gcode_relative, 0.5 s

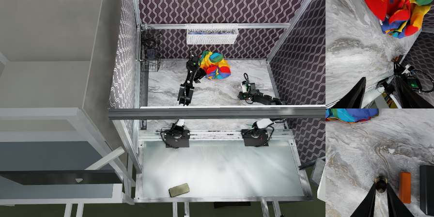R 332 -246 48, 57 8 -82, 14 -99 0, 23. L 406 90 176, 7 -59 -81, 38 -73 57, 62. Camera -588 419 1592, 46 0 -89, -1 -100 0

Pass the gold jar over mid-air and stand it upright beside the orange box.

T1 G91 G1 X0.5 Y0.3 Z0.1 A0.0 B-0.2 C0.1 S55.6
T2 G91 G1 X0.0 Y0.0 Z0.0 A0.0 B0.0 C0.0 S62.5
